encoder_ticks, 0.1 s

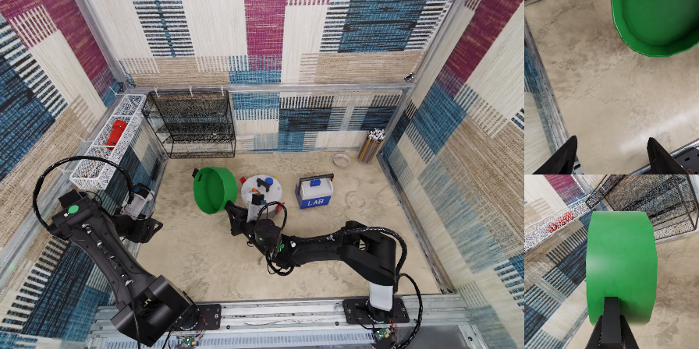R joints 66 111 60 51 25 36, 288 164 208, 75 66 -2, 52 -61 -60, 12. L joints 47 72 83 -88 34 68, 218 397 261, 52 -24 -82, -43 -90 0, 66. Camera -113 60 882, 63 -1 -78, -3 -100 -1
2803,3311,2734,2627,2329,2462,12,2578,2864,2988,1050,2432,2820,66

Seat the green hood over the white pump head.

2814,3268,2771,2561,2458,2103,0,2578,2865,2988,1050,2432,2820,67
